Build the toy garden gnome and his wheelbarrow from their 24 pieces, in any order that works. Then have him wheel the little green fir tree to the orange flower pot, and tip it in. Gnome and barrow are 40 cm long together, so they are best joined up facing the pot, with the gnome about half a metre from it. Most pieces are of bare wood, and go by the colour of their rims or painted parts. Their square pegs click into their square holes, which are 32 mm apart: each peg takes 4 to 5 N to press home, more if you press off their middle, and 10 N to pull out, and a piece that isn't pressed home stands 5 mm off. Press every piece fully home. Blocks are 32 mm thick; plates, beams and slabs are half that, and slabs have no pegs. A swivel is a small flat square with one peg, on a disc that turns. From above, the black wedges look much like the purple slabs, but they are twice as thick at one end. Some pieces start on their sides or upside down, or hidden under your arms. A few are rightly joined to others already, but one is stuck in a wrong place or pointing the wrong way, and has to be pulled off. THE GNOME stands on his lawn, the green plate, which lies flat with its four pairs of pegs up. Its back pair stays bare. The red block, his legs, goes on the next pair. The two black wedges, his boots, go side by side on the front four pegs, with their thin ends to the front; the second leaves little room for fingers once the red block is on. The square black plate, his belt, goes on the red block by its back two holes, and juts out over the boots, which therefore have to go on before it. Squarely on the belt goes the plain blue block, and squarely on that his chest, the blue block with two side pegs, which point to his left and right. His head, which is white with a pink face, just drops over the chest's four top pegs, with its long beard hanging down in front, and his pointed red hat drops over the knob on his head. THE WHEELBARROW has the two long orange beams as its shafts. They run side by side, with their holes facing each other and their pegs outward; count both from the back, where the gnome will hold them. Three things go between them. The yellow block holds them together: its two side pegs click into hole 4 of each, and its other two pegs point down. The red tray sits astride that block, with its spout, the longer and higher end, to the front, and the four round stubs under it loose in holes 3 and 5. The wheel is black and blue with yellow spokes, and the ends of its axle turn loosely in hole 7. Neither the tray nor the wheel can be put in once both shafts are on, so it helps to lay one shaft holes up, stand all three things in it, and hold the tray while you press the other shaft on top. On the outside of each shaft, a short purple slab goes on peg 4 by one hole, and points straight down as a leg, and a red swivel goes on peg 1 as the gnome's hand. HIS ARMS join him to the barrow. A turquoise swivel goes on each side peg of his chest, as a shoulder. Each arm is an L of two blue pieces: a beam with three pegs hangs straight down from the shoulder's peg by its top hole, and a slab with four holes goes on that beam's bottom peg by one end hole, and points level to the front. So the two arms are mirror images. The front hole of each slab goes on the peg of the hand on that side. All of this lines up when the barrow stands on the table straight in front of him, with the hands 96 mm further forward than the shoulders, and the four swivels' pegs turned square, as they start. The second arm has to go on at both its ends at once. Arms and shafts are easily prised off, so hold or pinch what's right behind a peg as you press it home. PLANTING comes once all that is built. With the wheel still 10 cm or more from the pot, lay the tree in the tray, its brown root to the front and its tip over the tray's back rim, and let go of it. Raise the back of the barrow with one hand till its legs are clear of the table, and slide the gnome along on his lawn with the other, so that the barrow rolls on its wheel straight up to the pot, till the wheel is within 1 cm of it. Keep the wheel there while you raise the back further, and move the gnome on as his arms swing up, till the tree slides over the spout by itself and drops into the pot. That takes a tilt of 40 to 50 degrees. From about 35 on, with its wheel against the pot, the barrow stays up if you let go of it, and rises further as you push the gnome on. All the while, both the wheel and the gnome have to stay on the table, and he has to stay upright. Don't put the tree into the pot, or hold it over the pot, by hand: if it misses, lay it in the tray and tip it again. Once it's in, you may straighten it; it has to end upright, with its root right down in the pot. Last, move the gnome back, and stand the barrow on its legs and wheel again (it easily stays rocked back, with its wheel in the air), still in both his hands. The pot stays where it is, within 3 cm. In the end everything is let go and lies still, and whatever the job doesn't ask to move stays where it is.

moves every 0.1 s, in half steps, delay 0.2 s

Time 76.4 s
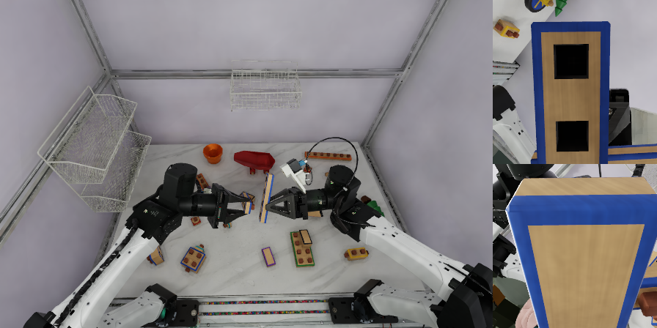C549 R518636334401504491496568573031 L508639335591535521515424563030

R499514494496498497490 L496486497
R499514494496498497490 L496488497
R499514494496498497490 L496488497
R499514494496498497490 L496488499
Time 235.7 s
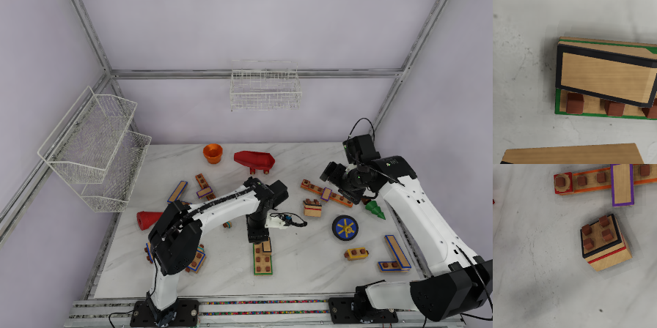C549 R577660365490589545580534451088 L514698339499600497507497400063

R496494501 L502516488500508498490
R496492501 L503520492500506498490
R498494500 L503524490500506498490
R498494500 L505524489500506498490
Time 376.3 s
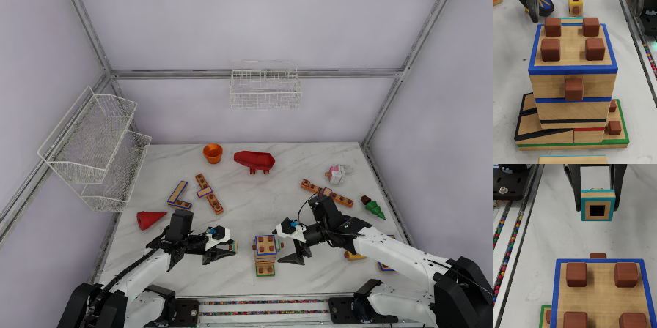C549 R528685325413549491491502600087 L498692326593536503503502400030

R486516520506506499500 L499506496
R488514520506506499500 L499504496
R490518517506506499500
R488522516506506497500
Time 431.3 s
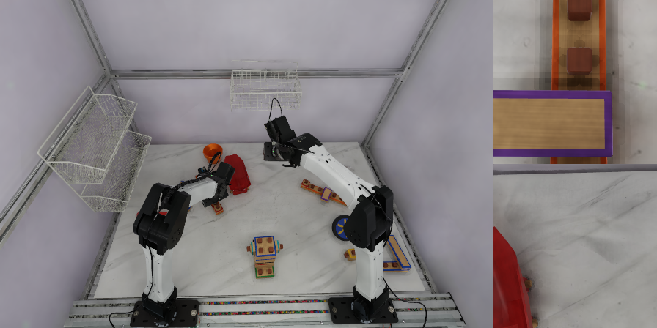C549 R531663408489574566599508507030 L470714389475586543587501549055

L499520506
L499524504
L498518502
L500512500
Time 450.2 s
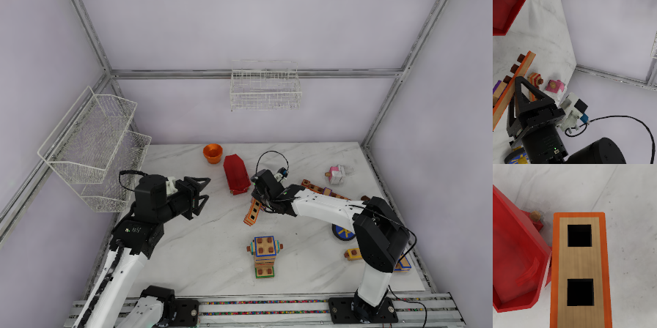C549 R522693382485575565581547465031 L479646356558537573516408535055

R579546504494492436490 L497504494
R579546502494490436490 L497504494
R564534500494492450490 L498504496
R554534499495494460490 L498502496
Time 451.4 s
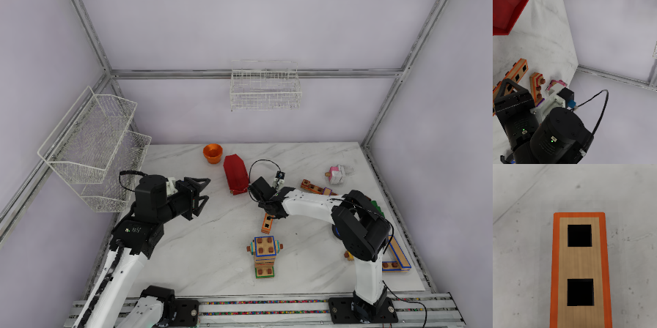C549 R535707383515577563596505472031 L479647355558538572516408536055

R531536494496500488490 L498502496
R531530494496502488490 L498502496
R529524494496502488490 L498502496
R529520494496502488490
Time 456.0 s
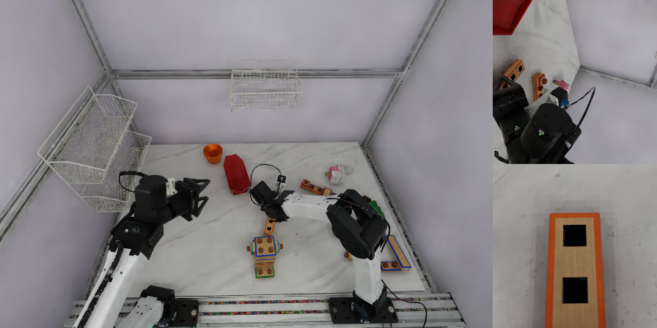C549 R539712382519576561596499472056 L478647355557539572516408537055

R557388491493516509500
R582418493485520508500
R597450489479522507500
R593468484475520507500
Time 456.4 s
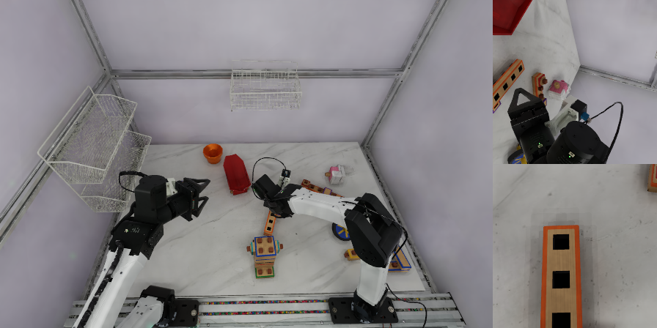C549 R542698380520577560595500468056 L478647355557539572516408537055

R584472475475520509500
R577466472475520513500
R577464472478520517500
R549468476484512514500
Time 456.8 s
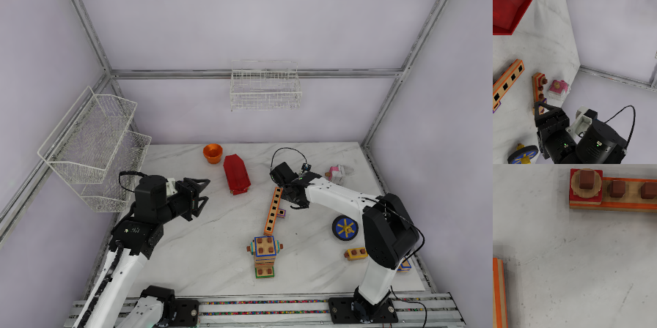C549 R559695380528583548590496456056 L478647355557539572516408537055

R549472470484514516500
R552474465482516516500
R563472460480520519500
R575470454480524521500
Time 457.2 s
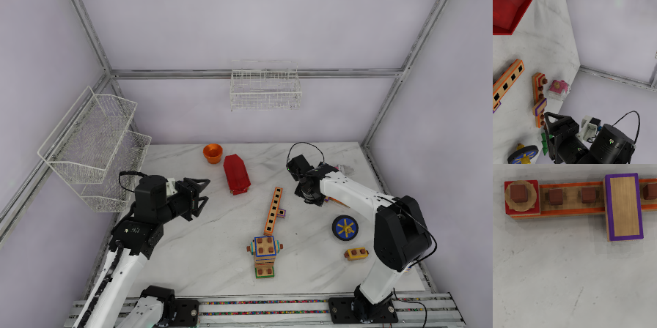C549 R571693377529588538585495447056 L478647355557539572516408537055

R572472448481524523500
R560478446481522523500
R556486436479522523500
R555492426477522525500
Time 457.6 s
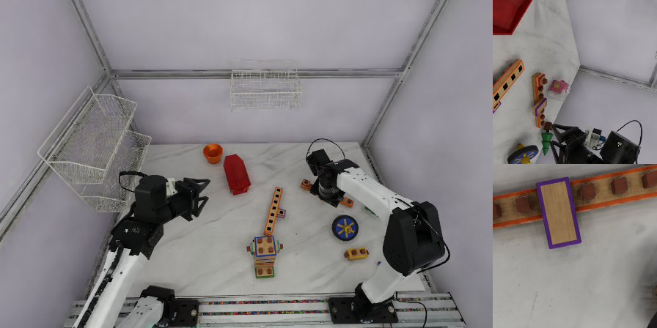C549 R584690373528592527577496436056 L478647355557539572516408537055

R545494428479520523500
R542496422479522525500
R538498418477524527500
R527500426481520525500
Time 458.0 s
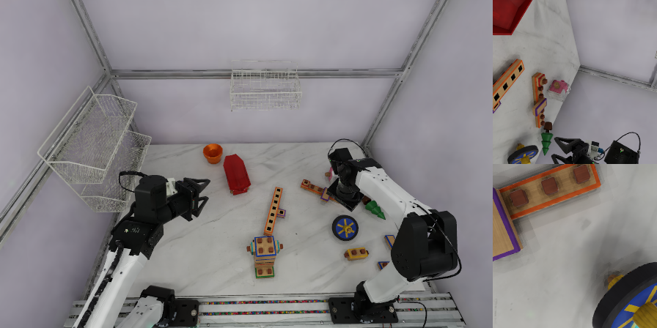C549 R596688366523596516567497425056 L478647355557539572516408537055

R526502422481522529500
R523504414482524531500
R511500430485518528500
R508502424485522528500
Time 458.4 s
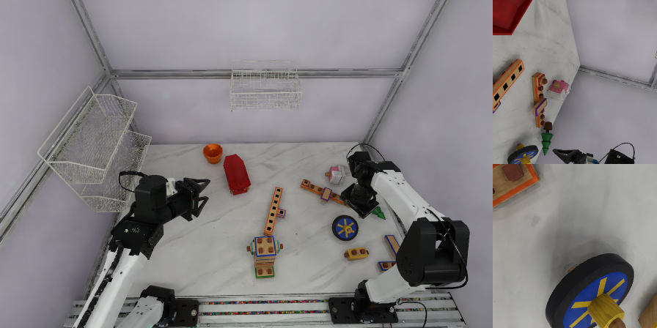C549 R604689358515599506555497417056 L478647355557539572516408537055

R504504421488524532500
R503512411487530538500
R502512407487536540500
R489518413491534539500
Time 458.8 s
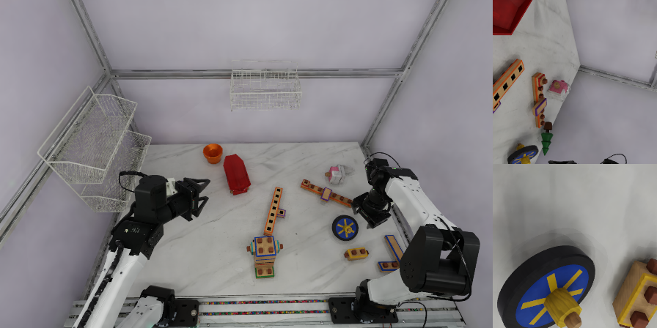C549 R609691348505600499542497409056 L478647355557539572516408537055

R480522422493532539500
R474514443496522533500
R471516461500514528500
R470518474501510524500
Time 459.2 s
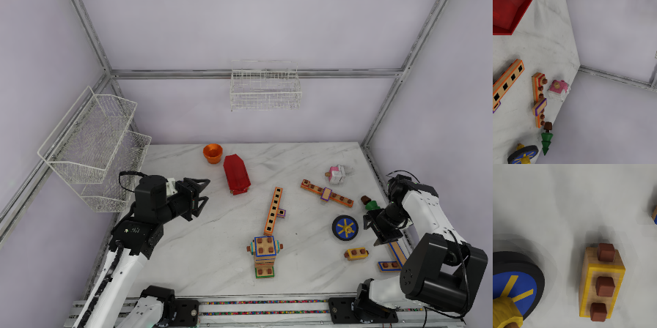C549 R613695335490599495522497403056 L478647355557539572516408537055

R471522476501510520500
R478518483504510518500
R481508490506506513500
R481506494505504511500
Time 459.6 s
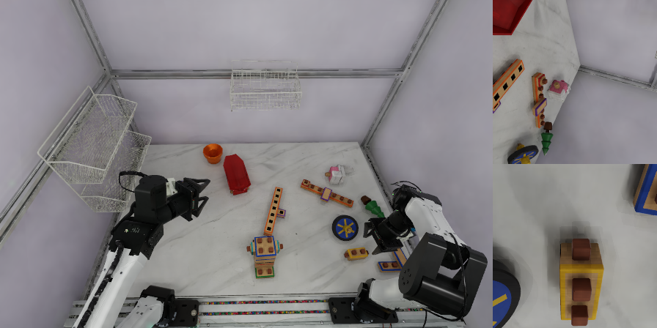C549 R611699331482598493516496401056 L478647355557539572516408537055

R479506497505502509500
R479510495505502509500
R479510495504502512500
R479510495503504510500
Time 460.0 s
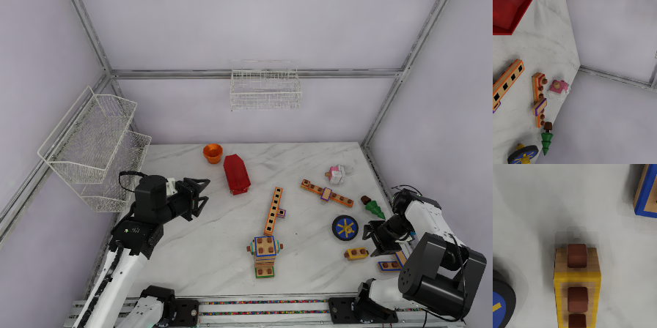C549 R611702330480598494514497401056 L478647355557539572516408537055

R481506496503504510500
R481504494503502510500
R481498496503502510500
R483496496503502510500
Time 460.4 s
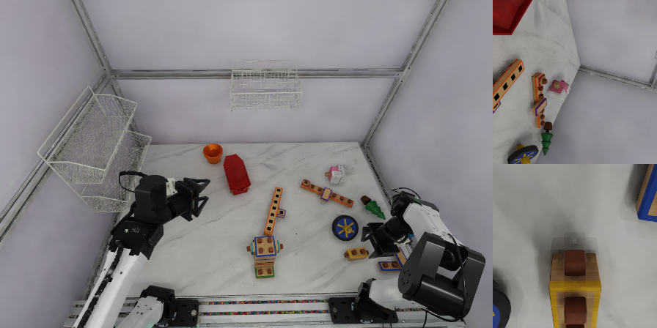C549 R610704330480598495514497401056 L478647355557539572516408537055

R483496496501502510500
R483496494501502510500
R481496494501502510500
R481496494501502510500
R481496494501502510500
R481496492501502510500
R481496492501502510500
R485494494501502508500
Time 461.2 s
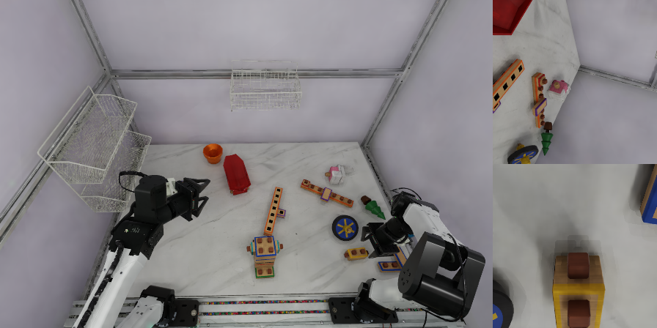C549 R610704330479598496513498401056 L478647355557539572516408537055

R487494496501502506500
R487494496501502506500
R487494494501502506500
R487494494501502506500
R487494496501502506500
R487494494501502506500
R487494494501502506500
R487494494501502506500
R487494494501502506500
R487494494501502506500
R489496493
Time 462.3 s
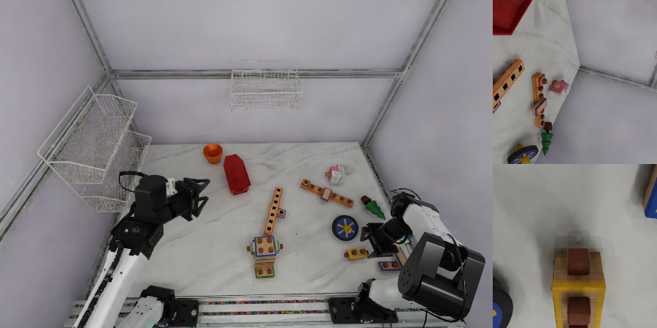C549 R609704330478598496513499401056 L478647355557539572516408537055

R491496493
R495498495
R497500494
R498500496
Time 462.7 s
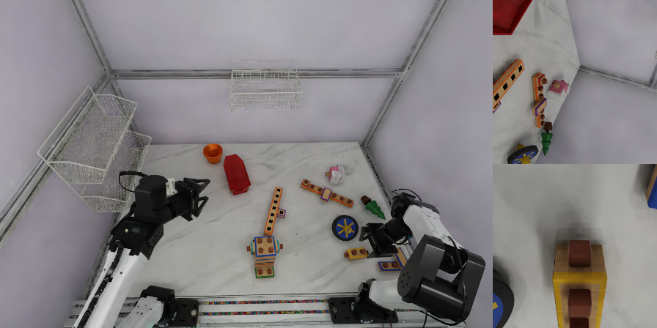C549 R608704330477597497513500401056 L478647355557539572516408537055

R498500496
R490520497
R486538500
R486544502498500502500
R491542509
R496536515
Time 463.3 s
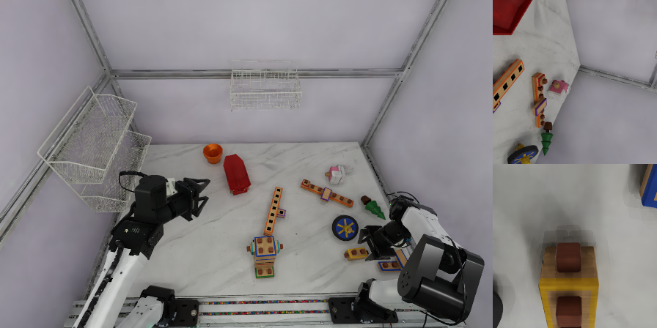C549 R607707328475597496512499401056 L478647355557539572516408537055

R496534513
R496528513
R497520510
R497518510
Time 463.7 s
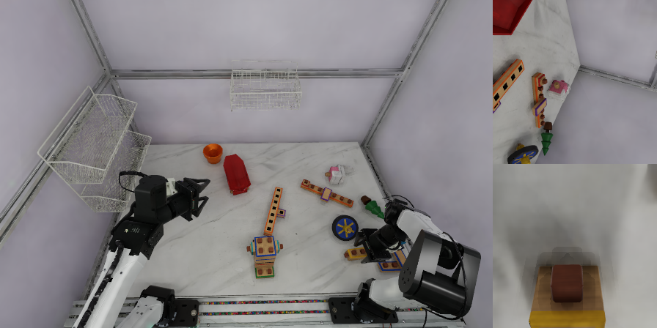C549 R606712328475597496512499401056 L478647355557539572516408537055

R497520506
R495524505
R495526505
R497518506
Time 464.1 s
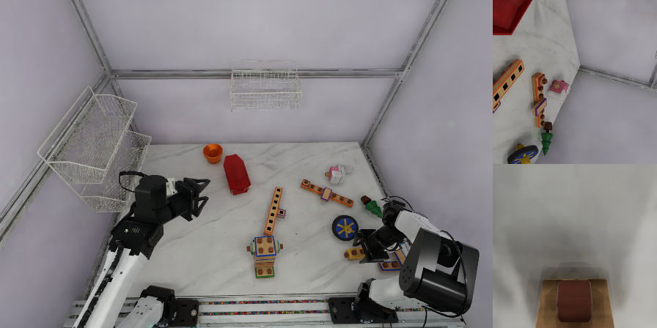C549 R606714329476597497512500401056 L478647355557539572516408537055

R499512506
R499508506
R497506504
R496506502
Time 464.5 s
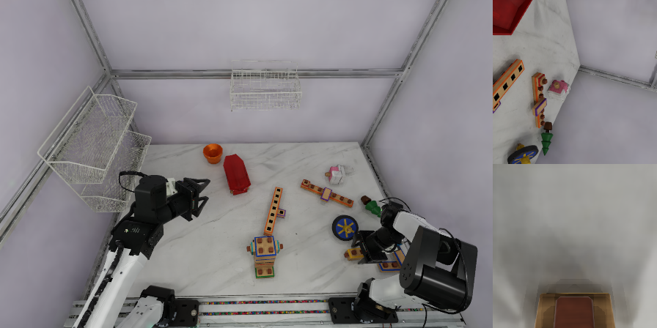C549 R606716329476597497512500401056 L478647355557539572516408537055

R496506501
R496506501
R496506501
R496506502
R496506502
R498506502
R498506500
R498504500
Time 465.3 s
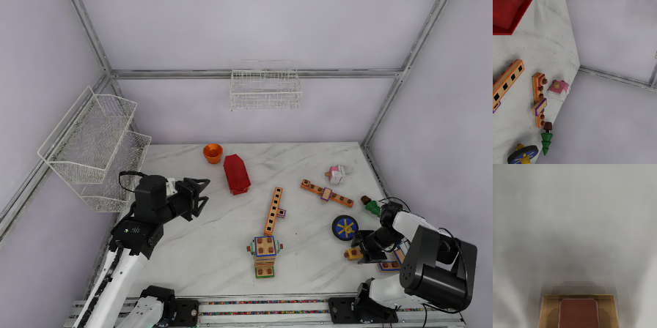C549 R605716329476597497512500401056 L478647355557539572516408537055

R498504500
R498504500
R498504500
R498504500
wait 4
